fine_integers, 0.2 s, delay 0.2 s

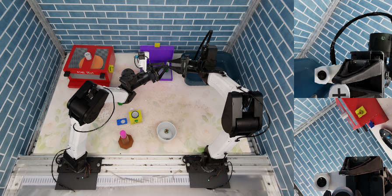R 428 -129 245, 30 93 -19, -56 2 -83, 23. L 416 -99 246, 41 -87 27, -80 -21 56, 58. Camera -118 -8 833, 51 -1 -86, -1 -100 1
42754,-12918,24456,-15955,7580,1858,2272,41592,-9920,24591,13529,-3538,11830,5762

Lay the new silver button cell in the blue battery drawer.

42773,-12929,24446,-15955,7574,1864,0,42375,-10733,24731,13638,-3503,12032,5850
